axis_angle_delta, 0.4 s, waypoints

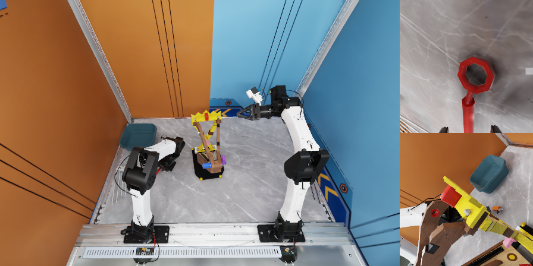R 435 -130 339, 13 96 -26, 60 -28 -75, 38. L 321 287 32, 0 54 -84, -36 -79 -50, 33. Camera -129 51 876, 64 1 -76, 0 -100 -1

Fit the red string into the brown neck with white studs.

right position: 0.0 0.0 0.0; rotation: 0.39 -0.23 0.89 0.1; gripper: 3.8
left position: -0.1 0.6 -1.0; rotation: -0.10 0.21 0.97 0.1; gripper: 3.3
